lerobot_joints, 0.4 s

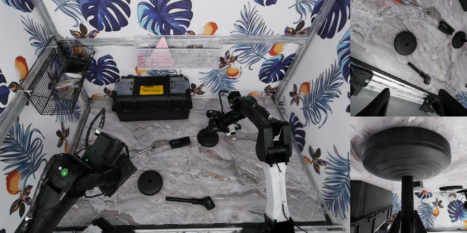R joints 7 137 116 -64 -46 98, 464 -125 79, -2 72 -69, -100 -2 1, 15. L joints -34 55 78 -87 -1 -73, 149 207 271, 37 -23 -90, 57 -71 41, 67. Camera -118 54 883, 64 -1 -77, -2 -100 0
{"right_j1.pos": 7.0, "right_j2.pos": 136.7, "right_j3.pos": 116.3, "right_j4.pos": -63.7, "right_j5.pos": -46.3, "right_j6.pos": 98.1, "right_grip.pos": 17, "left_j1.pos": -33.6, "left_j2.pos": 55.1, "left_j3.pos": 77.9, "left_j4.pos": -87.1, "left_j5.pos": -0.6, "left_j6.pos": -73.5, "left_grip.pos": 72}

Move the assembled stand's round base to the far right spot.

{"right_j1.pos": 5.7, "right_j2.pos": 137.6, "right_j3.pos": 118.2, "right_j4.pos": -66.4, "right_j5.pos": -45.5, "right_j6.pos": 96.2, "right_grip.pos": 45, "left_j1.pos": -33.6, "left_j2.pos": 55.1, "left_j3.pos": 77.9, "left_j4.pos": -87.1, "left_j5.pos": -0.6, "left_j6.pos": -73.5, "left_grip.pos": 72}
